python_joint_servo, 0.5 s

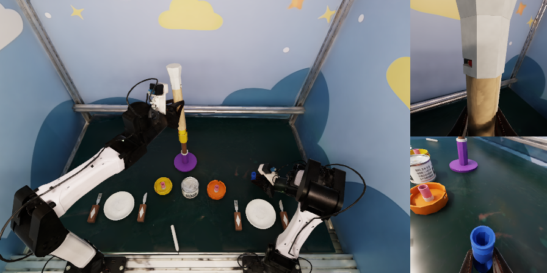R joints -26 111 48 -21 -66 -86, 331 -294 42, 44 80 -40, 88 -47 5, 21. L joints -33 90 79 10 -3 -10, 431 25 391, 86 -51 -4, -49 -86 16, 31. Camera -125 -53 885, 64 -2 -77, -1 -100 2
right.servo_j([-0.455, 1.930, 0.829, -0.358, -1.151, -1.503])
right.gripper.move(0.021)
left.servo_j([-0.573, 1.577, 1.376, 0.170, -0.060, -0.169])
left.gripper.move(0.031)

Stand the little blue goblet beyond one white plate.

right.servo_j([-0.475, 2.035, 0.833, -0.314, -1.195, -1.506])
right.gripper.move(0.015)
left.servo_j([-0.603, 1.620, 1.399, 0.291, -0.175, -0.047])
left.gripper.move(0.000)
